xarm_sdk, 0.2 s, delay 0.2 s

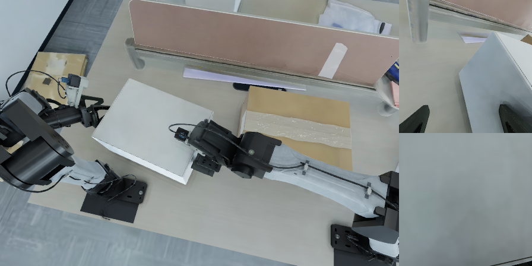R 159 136 126, 30 41 -86, 95 -21 23, 89. L 235 476 121, 67 -59 -45, -42 -80 43, 89. Camera -36 107 749, 35 8 -93, 21 -98 0
right.set_servo_cartesian([159.4, 136.5, 126.1, 164.8, -27.1, 84.9])
right.set_gripper_position(821)
left.set_servo_cartesian([234.9, 476.4, 120.9, 136.2, -51.9, 9.1])
left.set_gripper_position(823)

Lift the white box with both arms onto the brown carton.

right.set_servo_cartesian([156.7, 158.0, 177.7, 164.5, -33.8, 86.5])
right.set_gripper_position(831)
left.set_servo_cartesian([234.0, 455.2, 151.9, 128.7, -49.7, 12.3])
left.set_gripper_position(830)
